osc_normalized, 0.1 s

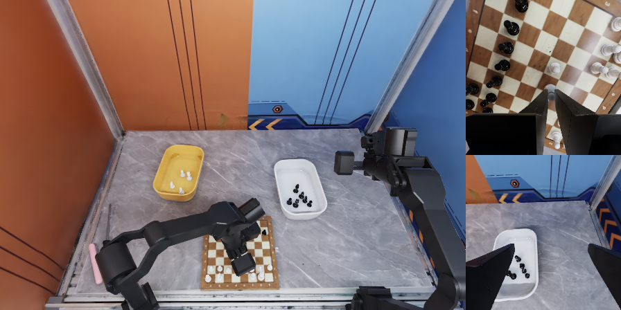R 352 -307 298, 78 0 -62, -1 -100 -1, 86. L 178 49 58, 5 -11 -99, -91 -41 0, 6. Camera -128 55 878, 65 0 -76, 0 -100 0

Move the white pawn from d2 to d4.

[0.000, 0.000, 0.000, 0.000, 0.000, 0.000, -1.00, -0.007, 0.001, -0.004, 0.000, 0.000, 0.000, 0.93]
